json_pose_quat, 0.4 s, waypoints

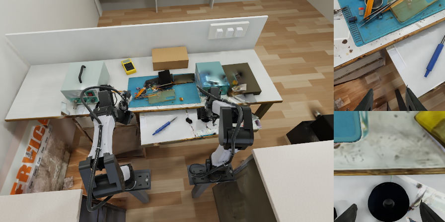R 325 -242 35, 36 -3 -93, -4 -100 2, 81. L 294 189 162, 51 -27 -82, -45 -89 1, 41. Camera -192 17 910, 55 -3 -84, -9 -100 -2
{"right": {"position": [0.325, -0.242, 0.035], "rotation": [0.012, 0.983, -0.018, 0.181], "gripper": 0.081}, "left": {"position": [0.294, 0.189, 0.162], "rotation": [0.075, 0.928, -0.221, 0.291], "gripper": 0.041}}

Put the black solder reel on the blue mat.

{"right": {"position": [0.324, -0.241, 0.024], "rotation": [0.003, 0.983, -0.010, 0.183]}, "left": {"rotation": [0.074, 0.928, -0.219, 0.291], "gripper": 0.042}}
